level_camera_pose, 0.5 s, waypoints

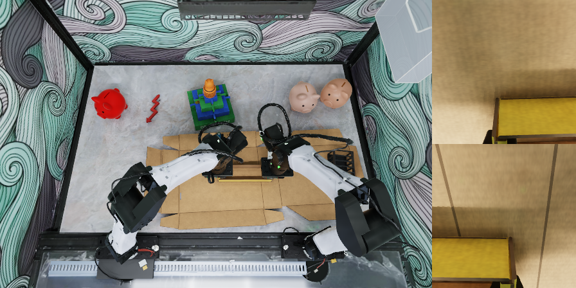R 198 863 207, -1 100 -2, 100 1 0, 8. L 8 860 212, 1 100 -1, 100 -1 0, 8. Camera 893, 0 94 35, 100 0 0
R549716302499600498600501500008 L502715303501600499600499500008

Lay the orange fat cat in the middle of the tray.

R550716303500600500600500499023 L502715303501600499600499500023
